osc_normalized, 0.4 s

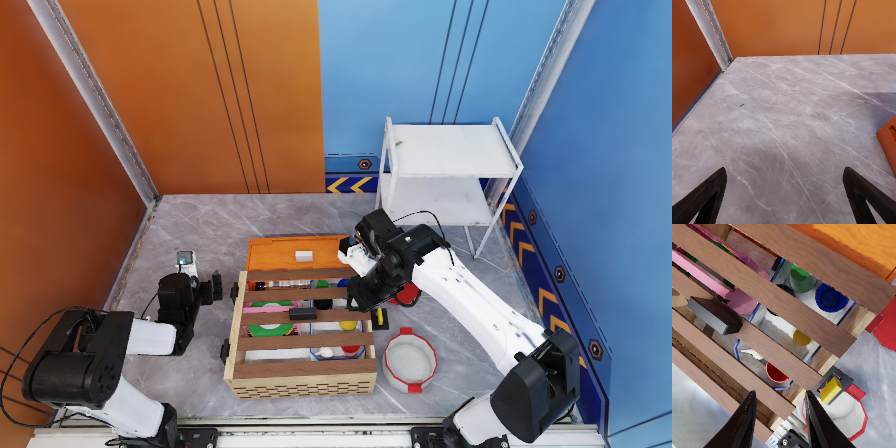R 234 -97 209, 9 37 -93, 56 -78 -26, 40. L 383 320 82, 90 16 -41, 13 -99 -9, 97. Camera -140 -52 891, 65 0 -76, -1 -100 -1

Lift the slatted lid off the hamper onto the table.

[0.003, 0.189, 0.036, 0.029, -0.140, 0.378, 0.17, 0.000, 0.000, 0.000, 0.000, 0.000, 0.000, -0.99]
